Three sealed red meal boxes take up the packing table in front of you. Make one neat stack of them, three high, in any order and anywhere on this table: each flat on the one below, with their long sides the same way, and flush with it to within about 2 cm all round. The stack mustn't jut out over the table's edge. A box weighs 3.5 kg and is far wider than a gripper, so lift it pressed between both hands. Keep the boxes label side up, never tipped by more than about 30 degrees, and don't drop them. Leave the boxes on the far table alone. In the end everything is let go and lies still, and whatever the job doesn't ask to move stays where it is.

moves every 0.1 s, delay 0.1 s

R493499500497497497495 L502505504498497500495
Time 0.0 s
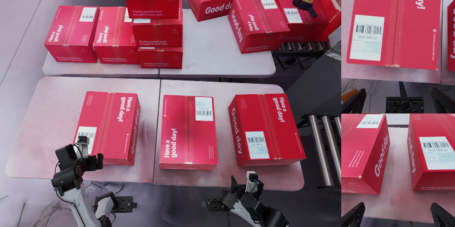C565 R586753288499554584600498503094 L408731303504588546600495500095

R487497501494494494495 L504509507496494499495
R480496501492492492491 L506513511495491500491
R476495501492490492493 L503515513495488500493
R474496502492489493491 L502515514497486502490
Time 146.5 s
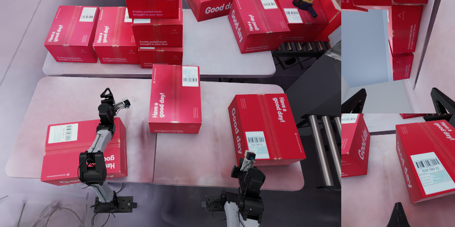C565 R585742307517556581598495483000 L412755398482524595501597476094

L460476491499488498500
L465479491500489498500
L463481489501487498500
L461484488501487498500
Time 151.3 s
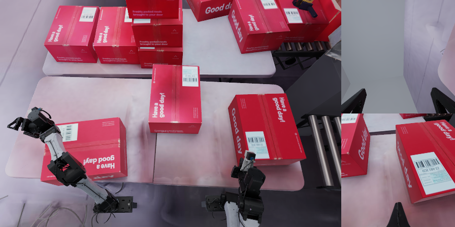C565 R585742307517556581598495483000 L303747343403523491523597498094

L496502484499493499500
L496502483500493499500
L497502486500494500500
L499503489500495499500
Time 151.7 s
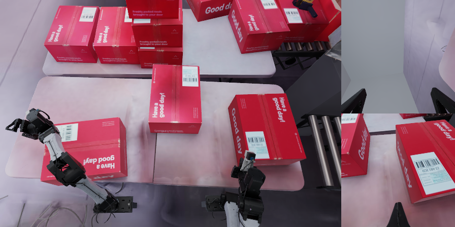C565 R585742307517556581598495483000 L302747340404523487523597498094

L500503492499496499500
L500503493499497499500
L500502494
L500501494
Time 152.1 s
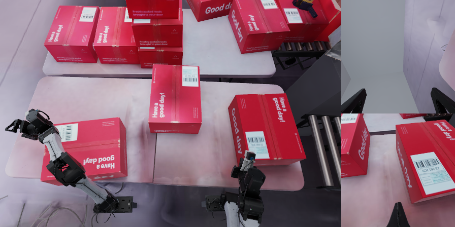C565 R585742307517556581598495483000 L301748339404523486523597498094

L500502494
L500502494
L500502493
L500502494
L500501493
L500501494
L500501494
L500501493
L500502493
L500502493
L500502493
L500502493
L500502493
L500502494
L501501495
L501501497
hold
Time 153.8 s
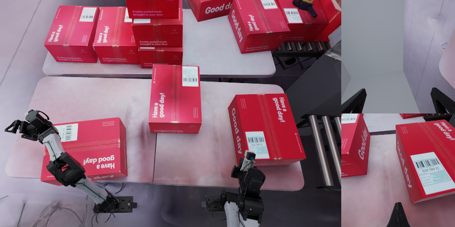C565 R585742307517556581598495483000 L301748338404523484524597498094

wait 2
L500510499
L500520500
L500529500
L500536500
L500537500
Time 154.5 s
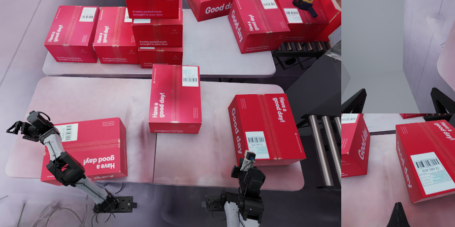C565 R585742307517556581598495483000 L301752338404524483525597497094

L500533499
L503520502503500502500
L506509504503501502500
L508501506503501502500
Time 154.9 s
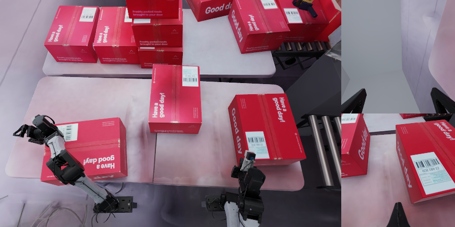C565 R585742307517556581598495483000 L301763337405525483526596496094

L511500507
L513500507501502501500
L515499509
L515497511500503501500
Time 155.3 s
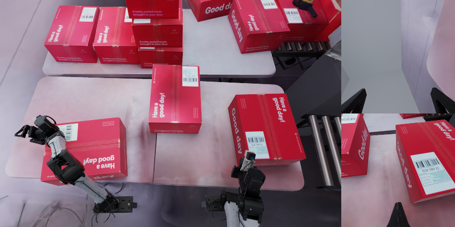C565 R585742307517556581598495483000 L303765338405526483527596496094

L514494512500504501500
L516496514500505500500
L518497515499506499500
L519498517498506498500
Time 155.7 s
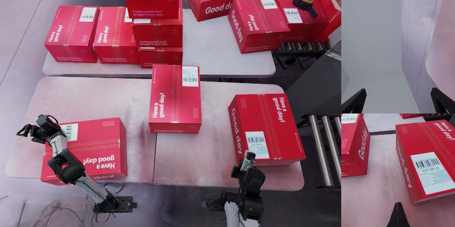C565 R585742307517556581598495483000 L304765339405525483526596496094

L520500518497507497500
L523500518497507497500
L527500520497508497500
L530500521497508497500
L533500522497508497500
L536500523497509497500
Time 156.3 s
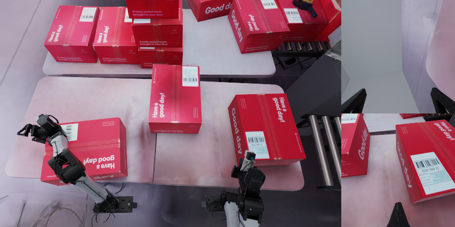C565 R585742307517556581598495483000 L305764339404524484525597496094

L540501524496509497500
L543501525495510496500
L545502527494510495500
L546502529493510495500
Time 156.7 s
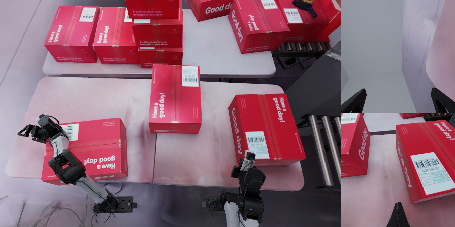C565 R585742307517556581598495483000 L306764339404524485524597499094

L547502530493511495500
L548502530493511496500
L549502531493512496500
L549502531493512496500
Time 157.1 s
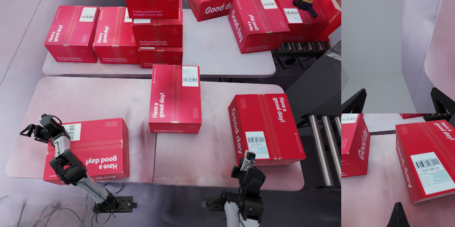C565 R585742307517556581598495483000 L309764340404524486524597499094

L548502531493511496500
L548502531493511496500
L500500500500500500500
L500500500500500500500
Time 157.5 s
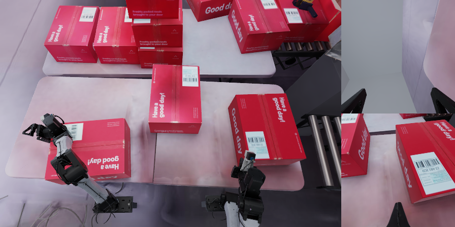C565 R585742307517556581598495483000 L312764341404523487524597498094

L502500503
L504500505
L505500506499502499500
L508500508498504498500
L511500511497505497500
L514501514496506496500
L518501518495508496500
L521501521494509495500
L524501521494509496500
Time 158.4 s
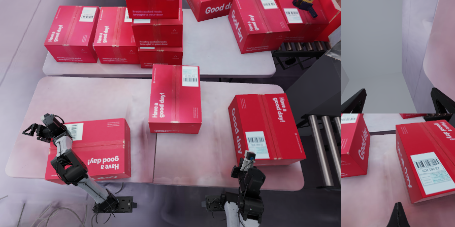C565 R585742307517556581598495483000 L312764341404524487524597498094

L528501522494510496500
L531501523495510496500
L534501524495510496500
L538501524495511496500
L541501525495511496500
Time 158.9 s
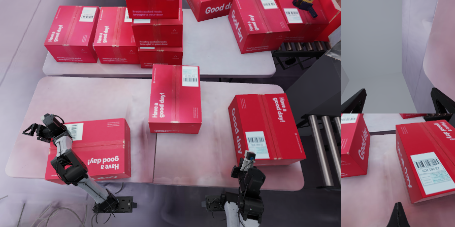C565 R585742307517556581598495483000 L312764341404524487525597498094

L544502526494511496500
L546502527493511496500
L547501527493511496500
L548501527493511496500
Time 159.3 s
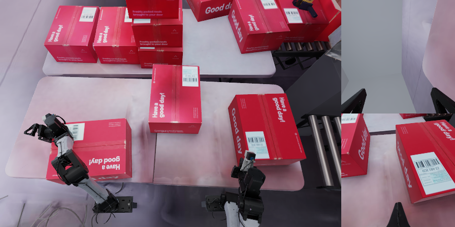C565 R585742307517556581598495483000 L314764341404524488524597498094

L500500500500500500500
L500500500500500500500
L496500501
L497500503
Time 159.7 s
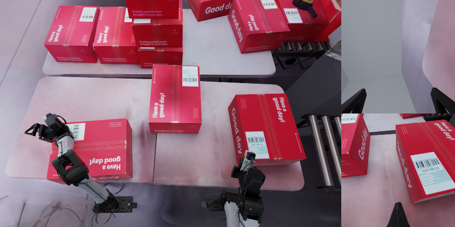C565 R585742307517556581598495483000 L314764341404524488524597499094

L499499506
L501499508499503499500
L504499510498503498500
L506500513497504498500
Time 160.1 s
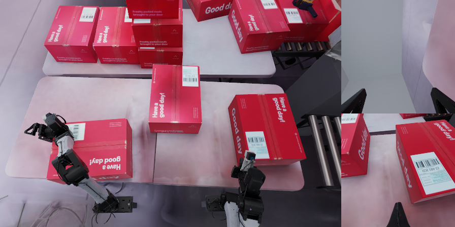C565 R585742307517556581598495483000 L314764342404524488524597498094

L508500516497505498500
L509501518497505498500
L510502519497506498500
L512502521497506498500
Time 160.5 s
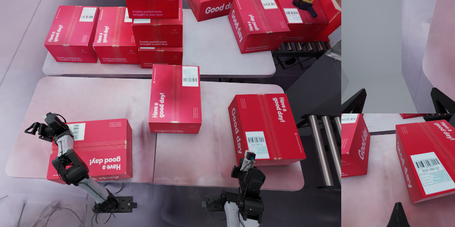C565 R585742307517556581598495483000 L314764342404525488525597496094

L514502524497507498500
L516502527496508498500
L519501527497508498500
L523501528498509499500
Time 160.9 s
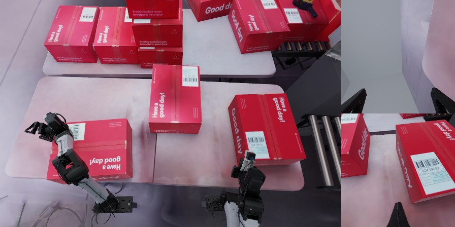C565 R585742307517556581598495483000 L314764343404526488526596494094

L526501529498510499500
L530501530498510499500
L533501531499511499500
L537502532499511499500
L540502534498512499500
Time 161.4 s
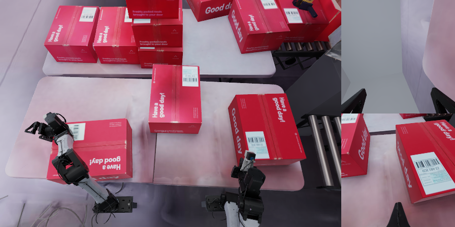C565 R585742307517556581598495483000 L314764343404525487526596495094

L543502535498513498500
L547503537497514497500
L550504538496515496500
L552504538495515496500
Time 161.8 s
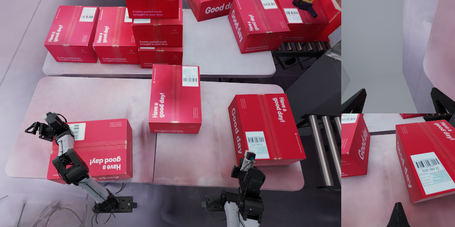C565 R585742307517556581598495483000 L315763343403523488524597497094

L552504537495515496500
L551504534495514496500
L551504532494514496500
L500500500500500500500
